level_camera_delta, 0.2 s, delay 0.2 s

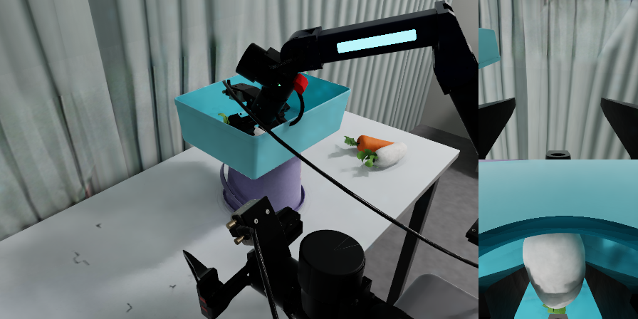R 17 448 778, -37 89 26, -72 -11 -68, 60. L -33 387 406, -73 3 69, -68 6 -73, 96. Camera 648, 0 54 84, 100 1 0

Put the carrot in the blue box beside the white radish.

R505435502505500500501 L500500500500500500501
